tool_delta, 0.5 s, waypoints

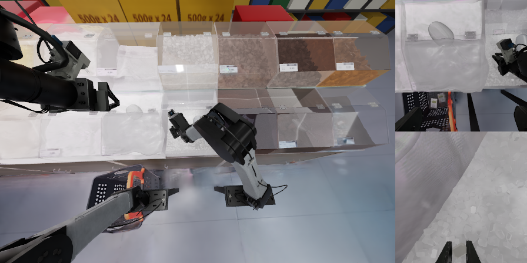R -137 625 321, -47 73 49, 80 11 60, 16. L -281 255 213, -1 88 48, 100 0 3, 92. Camera 570, 1 90 43, 100 -1 0

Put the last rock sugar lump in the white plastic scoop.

R507532467502485463495 L500500500
